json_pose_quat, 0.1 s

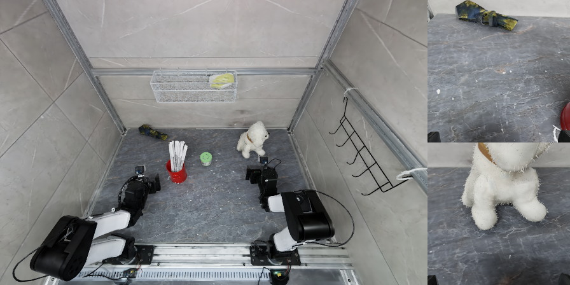R 381 -277 92, 93 5 -36, 4 -100 -2, 94. L 324 280 94, 92 9 -38, 9 -100 -1, 94. Camera -121 -57 886, 65 1 -76, 0 -100 -1
{"right": {"position": [0.381, -0.277, 0.092], "rotation": [0.021, -0.823, -0.009, -0.567], "gripper": 0.094}, "left": {"position": [0.324, 0.280, 0.094], "rotation": [0.029, -0.831, -0.036, -0.555], "gripper": 0.094}}

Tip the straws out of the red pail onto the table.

{"left": {"position": [0.300, 0.257, 0.100], "rotation": [0.044, -0.813, -0.058, -0.577]}}
